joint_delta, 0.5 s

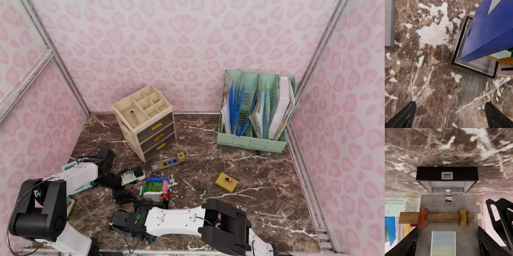R joints 81 122 91 -49 48 -104, 196 102 96, 75 -1 -66, 2 100 0, 76. L joints -2 93 48 -42 33 67, 257 203 51, 2 -54 -84, -94 -29 16, 89. Camera -103 -57 912, 63 2 -77, 1 -100 -1

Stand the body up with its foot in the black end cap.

R498505474531498490486 L500500500500500500501
